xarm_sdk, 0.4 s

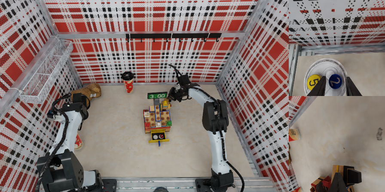R 550 -117 73, 35 52 -78, -22 -76 -61, 0. L 247 465 208, 6 69 -72, 100 -7 1, 32. Camera -122 57 899, 64 0 -77, -1 -100 -1
right.set_servo_cartesian([549.9, -117.2, 73.3, -141.9, -8.5, -22.8])
right.set_gripper_position(0)
left.set_servo_cartesian([247.4, 465.2, 207.7, 179.5, -43.9, 86.1])
left.set_gripper_position(298)

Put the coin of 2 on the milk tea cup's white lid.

right.set_servo_cartesian([549.9, -117.0, 73.5, -141.9, -8.6, -22.7])
left.set_servo_cartesian([216.2, 464.2, 227.6, 179.5, -43.9, 81.2])
left.set_gripper_position(292)
